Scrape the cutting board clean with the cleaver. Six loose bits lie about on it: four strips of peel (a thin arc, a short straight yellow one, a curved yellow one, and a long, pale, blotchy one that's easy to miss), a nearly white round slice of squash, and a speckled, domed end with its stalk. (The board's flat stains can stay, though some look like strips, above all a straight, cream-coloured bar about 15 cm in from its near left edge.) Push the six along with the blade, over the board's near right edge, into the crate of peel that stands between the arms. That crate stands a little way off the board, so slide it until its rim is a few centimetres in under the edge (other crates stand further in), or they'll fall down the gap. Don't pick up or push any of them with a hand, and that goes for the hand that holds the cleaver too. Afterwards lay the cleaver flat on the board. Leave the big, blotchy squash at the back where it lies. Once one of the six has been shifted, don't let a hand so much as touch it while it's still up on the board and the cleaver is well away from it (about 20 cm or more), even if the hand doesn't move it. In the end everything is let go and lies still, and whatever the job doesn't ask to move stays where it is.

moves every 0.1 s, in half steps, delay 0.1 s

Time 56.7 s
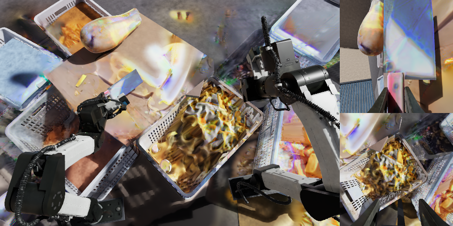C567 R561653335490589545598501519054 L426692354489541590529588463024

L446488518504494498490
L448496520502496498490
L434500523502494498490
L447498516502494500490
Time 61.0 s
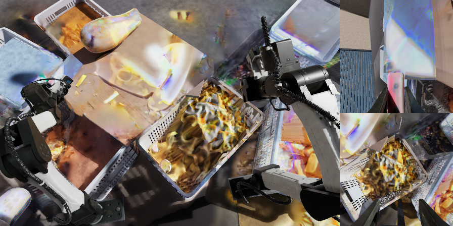C567 R561653335490589545598501519054 L363698371460542581542588476024

L496524496504494502490
L499524490502494502490
L501532486496494500490
L508536481494494499490
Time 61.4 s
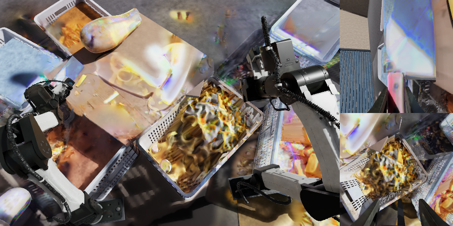C567 R561653335490589545598501519054 L363702371460542581542588476024

L514540477492496499490
L525540470492496499490
L537540467490496501490
L549536464488498501490
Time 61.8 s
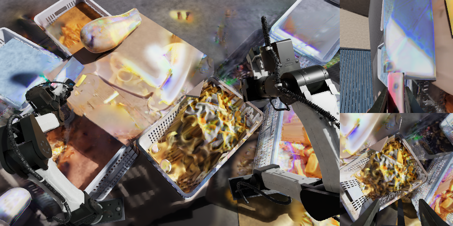C567 R561653335490589545598501519054 L364702370459541582542588478024

L558534459486500501490
L566534453484502501490
L568534452482502498490
L566534451482500498490
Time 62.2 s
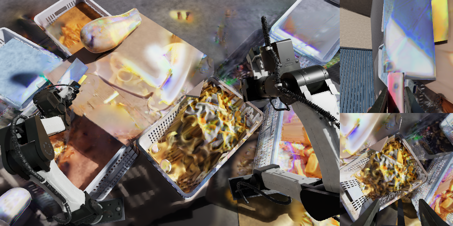C567 R561653335490589545598501519054 L370703368458539582541589479024

L565534449482500500490
L563532449482500500490
L561532447482500500490
L561532447484498503490
